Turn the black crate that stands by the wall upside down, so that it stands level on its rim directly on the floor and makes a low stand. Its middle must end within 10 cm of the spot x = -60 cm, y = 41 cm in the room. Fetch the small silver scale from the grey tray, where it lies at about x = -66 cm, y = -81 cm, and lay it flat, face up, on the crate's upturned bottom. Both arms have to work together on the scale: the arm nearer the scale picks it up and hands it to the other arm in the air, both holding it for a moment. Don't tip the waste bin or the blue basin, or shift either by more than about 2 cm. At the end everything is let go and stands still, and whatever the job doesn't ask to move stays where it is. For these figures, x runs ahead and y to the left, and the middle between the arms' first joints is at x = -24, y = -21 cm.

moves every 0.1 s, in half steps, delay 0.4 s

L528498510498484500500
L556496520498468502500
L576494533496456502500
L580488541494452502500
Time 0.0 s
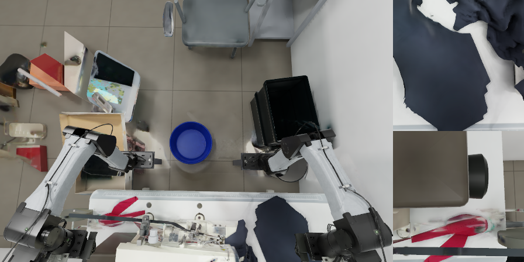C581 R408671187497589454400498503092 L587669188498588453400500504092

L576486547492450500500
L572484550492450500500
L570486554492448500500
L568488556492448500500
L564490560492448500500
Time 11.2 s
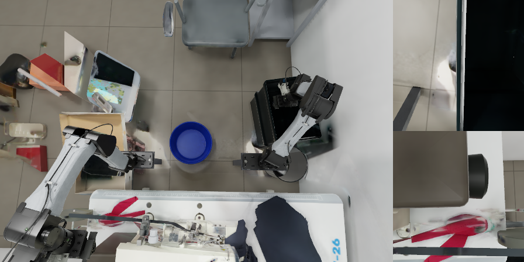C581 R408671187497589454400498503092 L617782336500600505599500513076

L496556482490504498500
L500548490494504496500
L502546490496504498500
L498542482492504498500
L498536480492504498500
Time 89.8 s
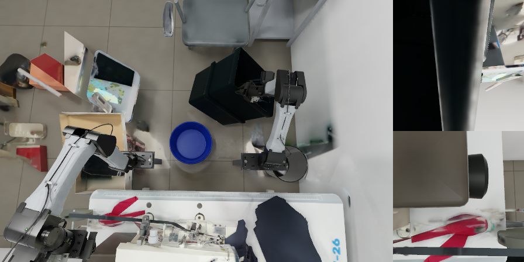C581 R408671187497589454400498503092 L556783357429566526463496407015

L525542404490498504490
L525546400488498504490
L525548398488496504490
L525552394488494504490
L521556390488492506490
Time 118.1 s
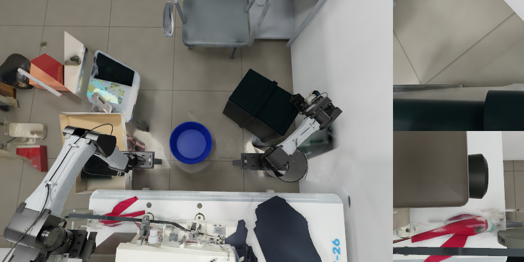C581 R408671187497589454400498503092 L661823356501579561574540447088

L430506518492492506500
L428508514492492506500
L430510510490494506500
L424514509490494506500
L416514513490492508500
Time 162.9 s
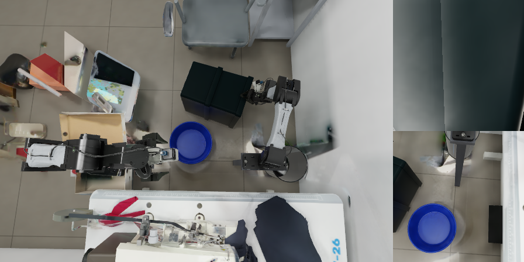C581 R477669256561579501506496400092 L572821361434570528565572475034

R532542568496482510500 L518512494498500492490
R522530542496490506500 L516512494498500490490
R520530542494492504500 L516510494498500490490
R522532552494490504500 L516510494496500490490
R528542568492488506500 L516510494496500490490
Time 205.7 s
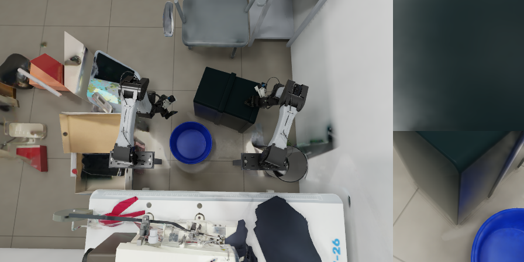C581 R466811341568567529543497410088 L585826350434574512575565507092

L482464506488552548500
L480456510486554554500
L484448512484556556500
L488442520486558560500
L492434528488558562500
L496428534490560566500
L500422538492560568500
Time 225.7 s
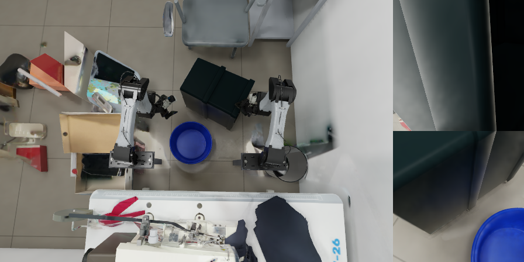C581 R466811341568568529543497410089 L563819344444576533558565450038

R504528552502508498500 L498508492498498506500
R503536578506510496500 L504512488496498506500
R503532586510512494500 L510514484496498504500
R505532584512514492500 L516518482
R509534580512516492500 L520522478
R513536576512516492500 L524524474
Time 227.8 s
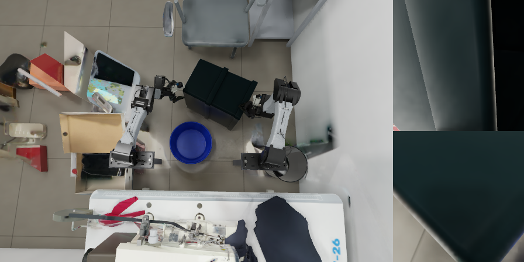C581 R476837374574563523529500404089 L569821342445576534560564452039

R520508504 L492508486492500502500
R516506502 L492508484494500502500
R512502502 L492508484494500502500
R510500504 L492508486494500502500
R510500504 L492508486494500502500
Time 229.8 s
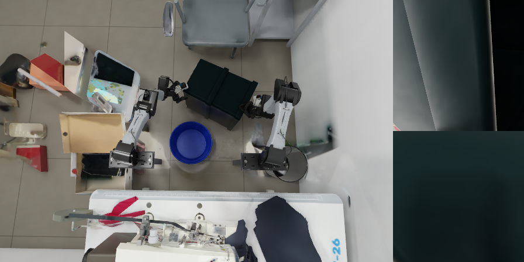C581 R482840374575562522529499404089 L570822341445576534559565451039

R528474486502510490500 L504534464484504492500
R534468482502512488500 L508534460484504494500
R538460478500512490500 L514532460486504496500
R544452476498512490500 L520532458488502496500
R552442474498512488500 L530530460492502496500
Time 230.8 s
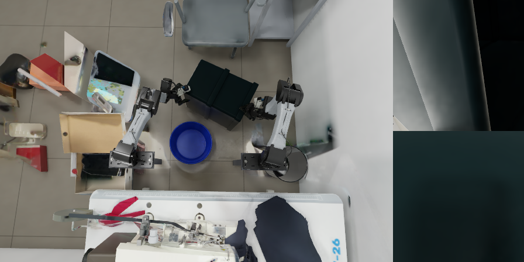C581 R486839369575562522528500404089 L571822339439573533553568449039

R586396487508512484500 L564516480518490496500
R500500500500500500500 L500500500500500500500
R500500500500500500500 L500500500500500500500
R496498508 L494502506502496494506
R496496496 L496502506504492492500
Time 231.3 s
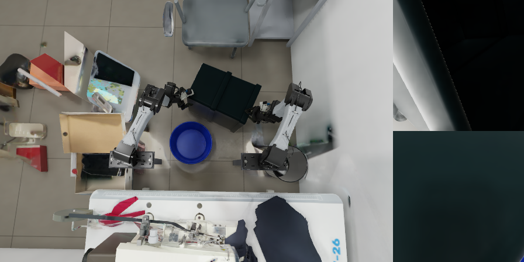C581 R491836361575563521530496405089 L578822334435568534544570444038

R494498494 L494502504504492492500
R494498494 L494502504504492492500
R494498494 L496502506504492492540
R492498494 L496502506504492492540
R496498494 L490494514512488496529
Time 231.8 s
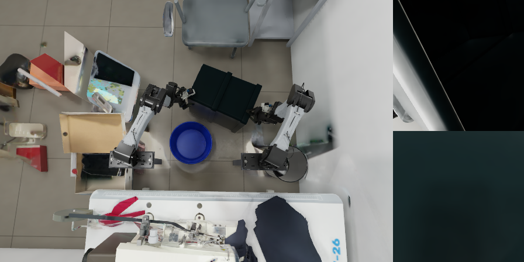C581 R493835362574564522531496405089 L580822334434566535539570440037

R502494496 L484484520520484502509
R504490502 L480482518522482504500
R504492502 L478480522522482504500
R504492502 L480480522522482504500
R504490502 L480480522522482504500
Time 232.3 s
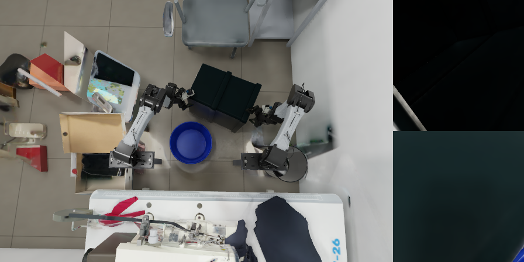C581 R491836361573565523533496406089 L582825331439572532539563433082

R492500508 L478476524528480498500
R482510516504500498500 L476472526532478494500
R478520522 L474472530536474486500
R472530524506496500500 L472472532538470482500
R470538512502494502500 L470472532534470484500
R472542502500494504500 L468470534534468486500
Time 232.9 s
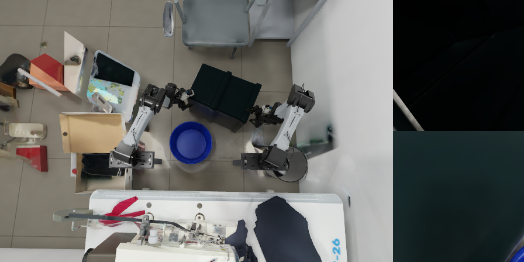C581 R491835360574564522531496405089 L582825331440573532540563434084

R476540504500494504500 L464470534534466488500
R478536508502492504500 L462470536536466488500
R478532510502492504500 L460470536536464488500
R482528506500494504500 L458470538538462484500
R484522506500494504500 L454470538540458482500
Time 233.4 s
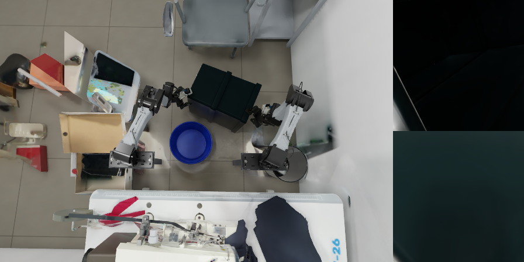C581 R489838364575561523531498405089 L583825332448577537550562440084

R486518506500494504500 L452472538540456482494
R486518504500494504500 L452478536538458484494
R486520504500494504500 L456480532532460490489
R486520504500494504500 L456482528526462494489
R486516502498494504500 L458484524522464496489
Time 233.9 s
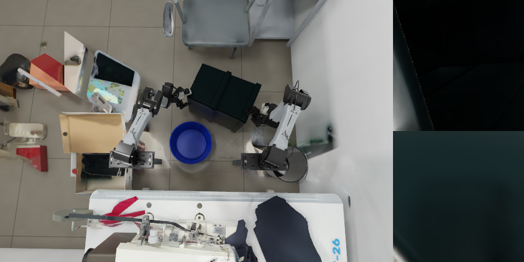C581 R488840364575561524532499405089 L582825333457580542559561447083

R488512502498496504500 L458480528526460494489
R494506504 L462482526526460492491
R496502506 L464484522522462494500
R498502502 L464486520520464494500
L466486520520466494500
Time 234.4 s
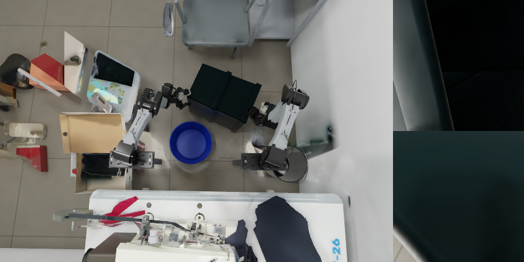C581 R486841364575561525533499405089 L582824334458579546562561451066

L466486520520466494500
L466486520520468496494
L466486520520468496494
L468488518520468494490
L468488518518468494492
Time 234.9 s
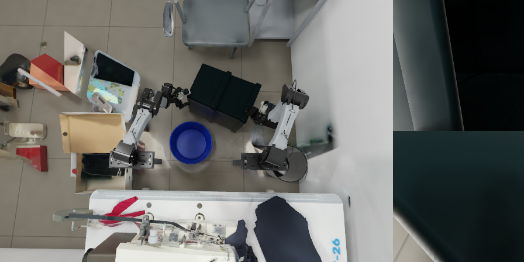C581 R486842365574562526534499406089 L581824335458578546564562454061

L470490516518470494495
L472492514516470492500
L472492514516470492500
L474492514516470492500
L474492514516470492494
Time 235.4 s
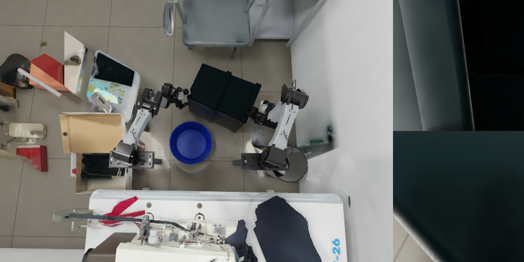C581 R486842365574562526534499406089 L580823335457577547564563455050

L472492514516470492494
L474494514516470492489
L476494512516472492489
L478496510516472490489
L480500508514474490489
L482500508512474488489
L482500508512474488494
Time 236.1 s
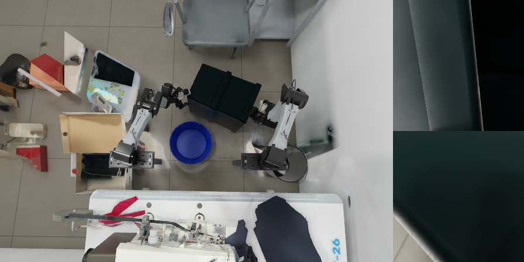C581 R486842365574562526534499406089 L580822336455576547564564457039

L482500508514474488494
L482500508514474488494
L482500508512474488504
L482500508512474488500
L482500508514474488500
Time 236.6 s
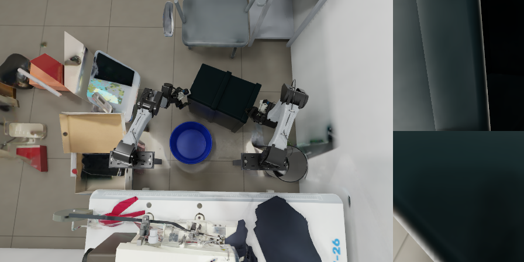C581 R486842365574562526534499406089 L579822336454575547563565458034

L482500508514474488500
L482500508512474488500
L482500508512474488500
L482500508514474488500
L482500508514474488500
L482500508512474488500
L482500508512474488500
L482500508514474488500
L482500508514474488500
R504502498 L482500506516470488500
R508504496500498502500 L482500508518464486500
R512504494 L482500508522460484500
R514506494 L482500508524456484500
R514508494 L482500506524456484500
R516508492498496502500 L482502506522458484500
R516506494 L482502506520464486500
R514502496 L482502504518466486500
R510500498 L482502504518470488504
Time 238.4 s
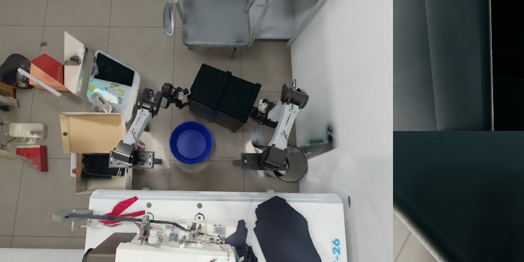C581 R486842365574562527534500406089 L579822336453575547566565462034

R508502498 L482502504516470488500
R510502496 L482502504516470488500
R510502496 L482502504516470488500
R508502496 L482502504516470488500
R504502496 L482502504516470488500
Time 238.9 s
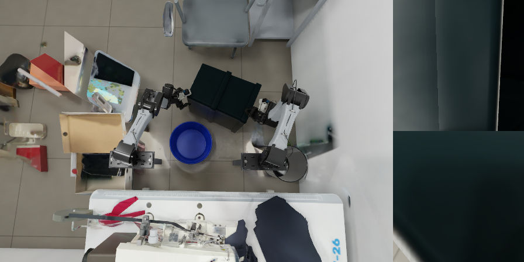C581 R486843365573563527535499406089 L579821337452574547568565467032

L482502504516470488500
L482502504516470488500
R500502496 L482502504516470488500
L482502504516470486500
R500502496 L482502504516470486500
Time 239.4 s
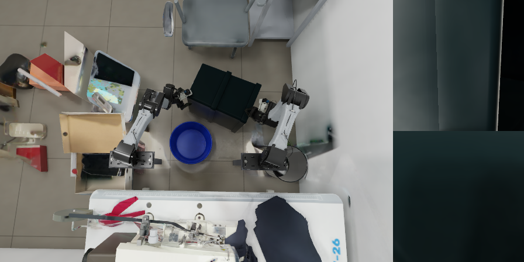C581 R488843365573563527536499407089 L579821337452574547568565467032

R500502496 L482502504516470488500
R498502496 L482502504516470488500
R498502496 L482502504516470486500
L482502504516470486500
L482502504516470486500
L482502504516470486500
R514492498502504496500 L486514498512472484500
R526486494504508494500 L490524492508476482500
R534480492504510492500 L494532484504478480500
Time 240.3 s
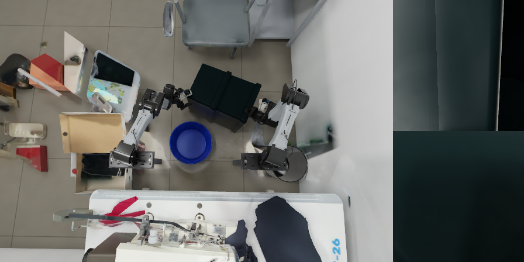C581 R488843364572563527536499407089 L579821337451574547568566467032

R534476492504512490500 L498542476498480478500
R528474496502512490500 L500544474498480476500
R526472502504512490500 L502544472496480476500
R524468502504510492500 L506544470496482476500
R528464500504510490500 L510544468498482476500
R532460500502508492500 L514544468498482476500
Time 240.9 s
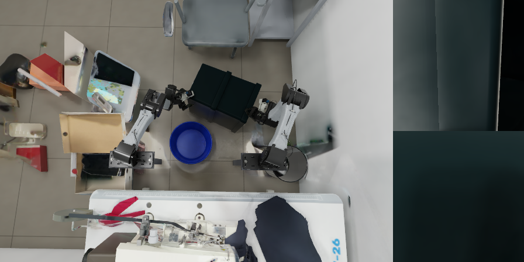C581 R491842363574561526533501406089 L579821337451574547568566467032

R536454502502510492500 L516542466498482476500
R540450504502510492500 L518542468500480476500
R544446504502510490500 L522540468500482476500
R546444506504508490500 L524538472502482474500
R548442508504508490500 L526536476502482474500
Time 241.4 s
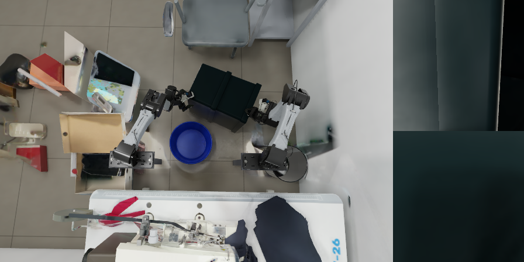C581 R491842361575561526532501405089 L579822336450573546567567468032

R548440510504510490500 L528534478502482474500
R552438508504512488500 L532534478504484474500
R554434508506512486500 L536534478504486472500
R556432510506512486500 L538534478504486472504
R558430512506512486500 L540532478504486472500
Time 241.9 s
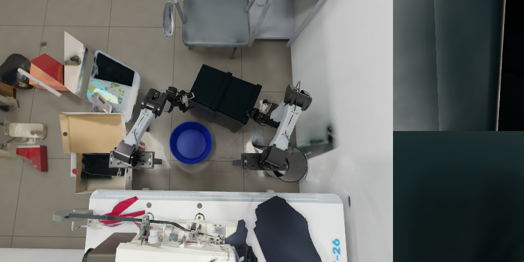C581 R492841359574562526534500406089 L580822335446571546566569469031

R562426516508514486500 L542532478504488472500
R566422516510514486500 L546532480504488472500
R568418516510514486500 L550532480506488472500
R570414518512514484500 L554530482506488472500
R572410520512512484500 L556530484506488474504
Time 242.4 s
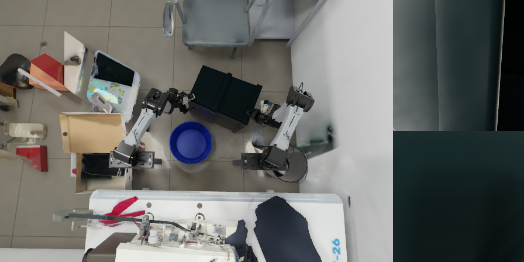C581 R493840356573563526535498407089 L581822334444569546564571472030

R572408524512512482500 L556530486506488474500
R572406526512512482500 L556530488508488472500
R574404531514512482500 L558530490510488472500
R574404531514512484500 L558530490510488470504
R574404531516512484500 L560530492510488470500
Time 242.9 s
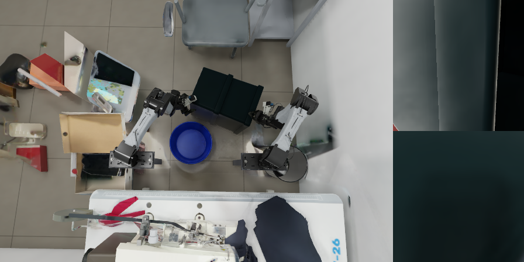C581 R495838352573564525536496407089 L585822332441566546562574474028

R576402531516512482500 L562530492510488470500
R576404531516512482500 L564530494510488470500
R576404529514512482500 L564530496512488468500
R576404531514512484500 L566530498512488468504
R576402531516510484500 L566530498512486468500
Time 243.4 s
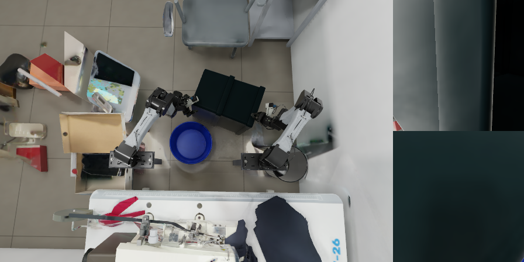C581 R499835350573564526537496407089 L588822330438563547559577476026

R578402529516510482500 L568530500512486468500
R578402529516510482500 L570530502514486466500
R578402527516510482500 L572530502514486466500
R580402527516510484500 L574530505516484464504
R582400525516510482500 L578532505516484462500
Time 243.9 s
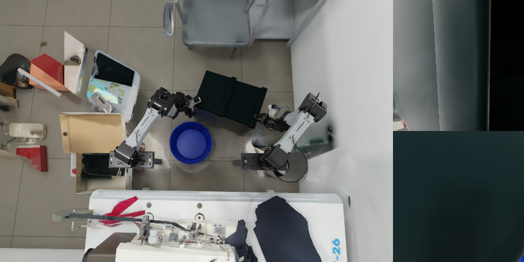C581 R502832348573563526537495407089 L592822328435559548555580477024

R586398525516510482500 L584532507518482460500
R588396525516510482500 L586534507518482460500
R590394525516510482500 L590536507518482458500
R592392525518510480500 L592538507518482456504
R594390525518510480500 L594540505518480454500
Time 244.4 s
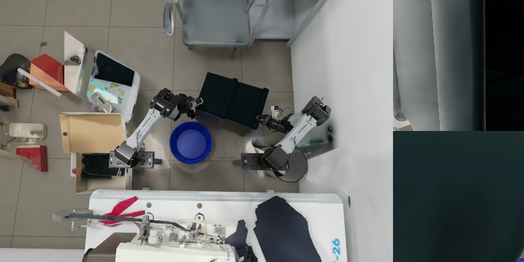C581 R505829345572564527539495408089 L595822326432555549552583478023

R596390525518510480500 L596542505516480452500
R598388525518510480500 L600544503516480448500
R590392531518510478500 L592544507514480448500
R592390529518512478500 L592546505514480446500
R596388527518512478500 L596550503512478446500
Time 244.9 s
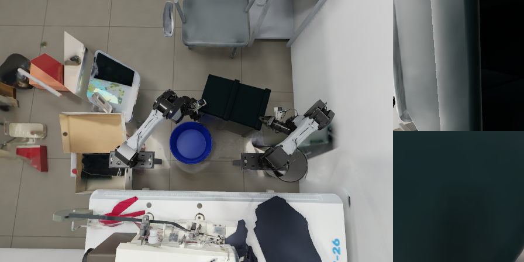C581 R510826341571564528540495409089 L601822325430551549548585480021

R592390529520512478500 L594548503512480446504
R588392535520512476500 L588550505512480444500
R590392533520512478500 L592552503510478444500
R588400521516512480500 L600554501510478442500
R574416517512506484500 L610556499510478440500
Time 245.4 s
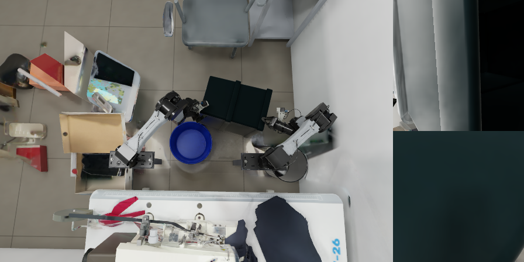C581 R514824339570565529542495409089 L604822324429550550548586481021

R560430514508500488500 L618558495512478438500
R554436514506496490500 L624560493510478436500
R554434516508494490500 L628562493510478436500
R552432518508494490500 L630564491510476434500
R552434518508494492500 L634566491508476432500
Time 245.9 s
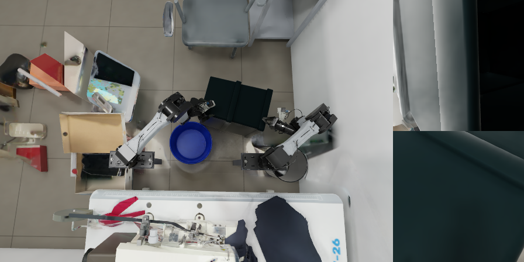C581 R524816338576558528536498407089 L605822323428548549546587482020

R542438524508494492500 L628566493510478430504
R542438522508492492500 L632568493508478428500
R544440520506492492500 L636570491509476426500
R540444520506494492500 L634570491509476426500
R534444526508494492500 L632570493509476426500
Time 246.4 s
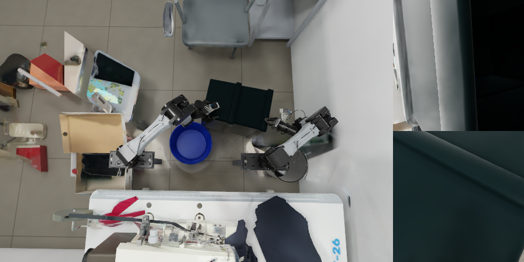C581 R530813334577557528536497407089 L608822322426546549544588483019

R528448530508494492500 L628570493509476426500
R526448532508494492500 L626570493509478426500
R536442526508496492500 L634572491507476424500
R536444524508496492500 L634572491507476426500
R532450522506498494500 L634572491507476424500
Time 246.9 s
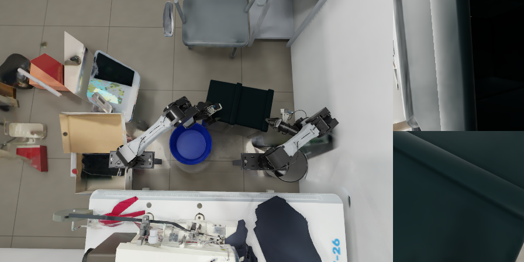C581 R533811332577557529537497407089 L610822322426546549544588483019

R520466518504498496500 L632572491509478424500
R514472518504496496500 L628572491509478424500
R514472518504496496500 L628572491507478424500
R514472518504498496500 L628572491507478424500
R514472516504498496500 L628572491507478426500
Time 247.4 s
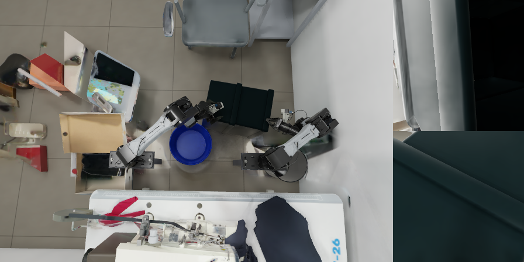C581 R536808334578555530537498407089 L611822322426546549544588483019

R512478512 L628572491507478426500
R506490506 L628572493507476424500
L628572493509476424500
L628572493509478424500
L628572493509478424500
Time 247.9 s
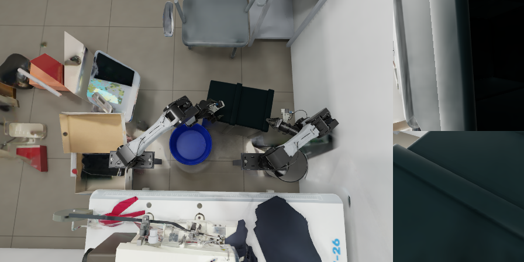C581 R537806335578554531538499408089 L611822322426546549544588483019

L628572491507478426500
R500500500 L500500500500500500500
hold
L498502504502500494500
L502504506508498490500
L506504506510496488500
L508506508512492486500
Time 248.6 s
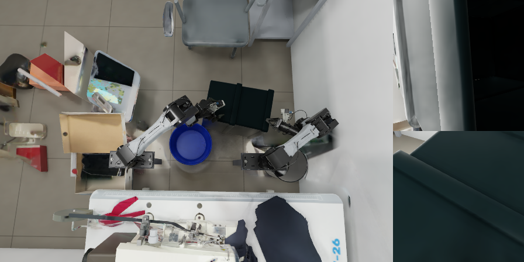C581 R538804336578553532539499408089 L610822322425546549542589482019

L510506508512492486500
L510506508512492486540
L510506508512492484540
L512496520520496488537
L518474540530504494517
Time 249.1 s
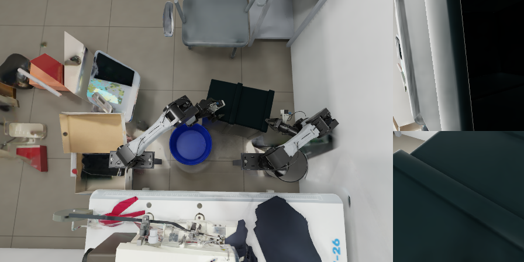C581 R538804336578553532539499408089 L609821321425545549539589478018

L516470542530504498508
L514466542528506502500
L516466540526508502500
L516468540522510504500
L516470536518510504500
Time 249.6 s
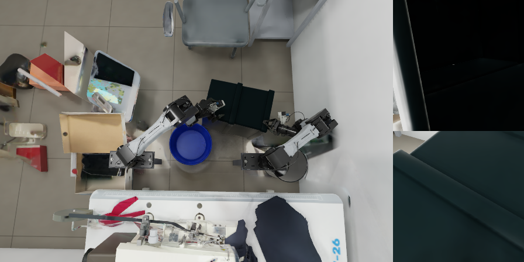C581 R538804336578553532539499408089 L609827317426554540548584474072

L514472532516510504500
L514478526512508502500
L512482520508506502500
L506490510
L500498504
